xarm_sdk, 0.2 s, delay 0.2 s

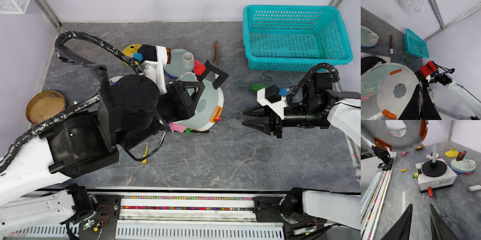R 241 -173 135, 13 91 -40, 97 -20 -14, 30. L 233 -23 314, 66 -67 -34, -20 -59 78, 7. Camera 5 -2 693, 38 3 -92, 1 -100 -3
right.set_servo_cartesian([241.3, -173.1, 134.5, -160.6, -65.0, 60.8])
right.set_gripper_position(271)
left.set_servo_cartesian([233.3, -22.7, 313.8, 113.3, -31.5, 31.6])
left.set_gripper_position(60)

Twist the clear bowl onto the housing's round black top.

right.set_servo_cartesian([247.8, -177.4, 123.7, -170.8, -63.8, 70.1])
right.set_gripper_position(275)
left.set_servo_cartesian([288.6, -41.0, 309.7, 141.0, -44.0, 17.4])
left.set_gripper_position(0)
